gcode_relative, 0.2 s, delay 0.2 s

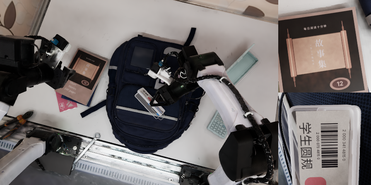R 244 -39 106, -50 59 -63, 51 -38 -77, 40. L 270 286 169, 46 -17 -87, -34 -94 1, 53. Camera 154 1 749, 16 4 -99, 24 -97 0

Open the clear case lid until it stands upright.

T1 G91 G1 X0.5 Y0.3 Z-0.9 A0.1 B0.2 C0.1 S49.6
T2 G91 G1 X0.0 Y0.0 Z0.0 A0.0 B0.0 C0.0 S53.7
